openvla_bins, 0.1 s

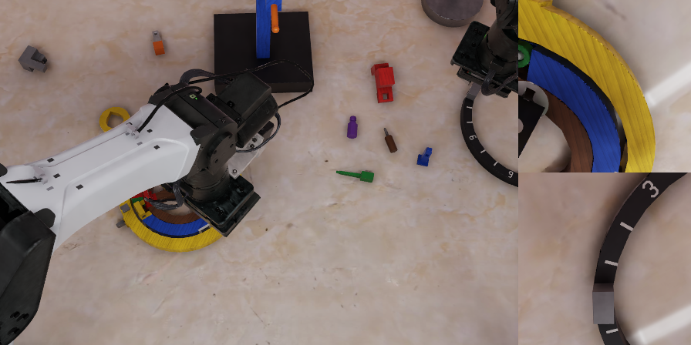R 316 -131 888, 8 22 97, 87 46 -18, 27. L -64 43 839, 1 37 93, 77 59 -24, 65. Camera 845, 0 -39 -92

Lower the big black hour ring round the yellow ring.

128 128 131 128 128 128 73 128 129 130 128 128 128 177
